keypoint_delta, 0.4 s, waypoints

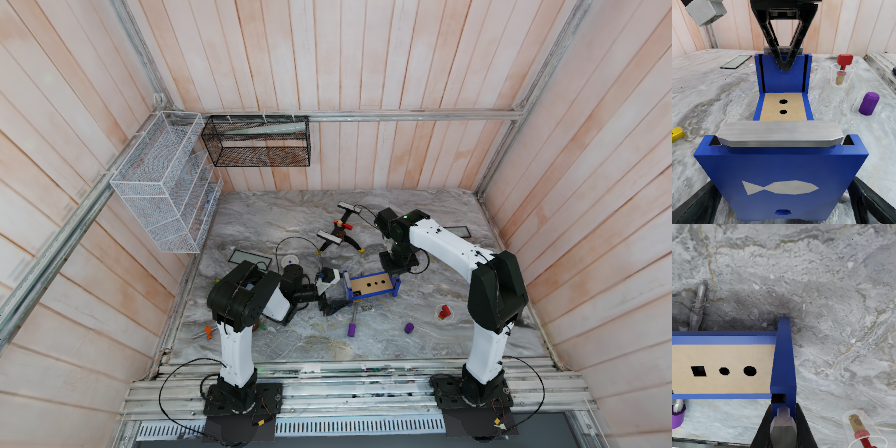R 181 784 436, 2 100 1, 98 -2 22, 12. L 25 823 402, 96 21 21, 22 -1 -98, 91. Camera 880, 0 78 63, 100 0 0

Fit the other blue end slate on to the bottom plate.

R499500499510500502486501497 L498500500502501497499500506
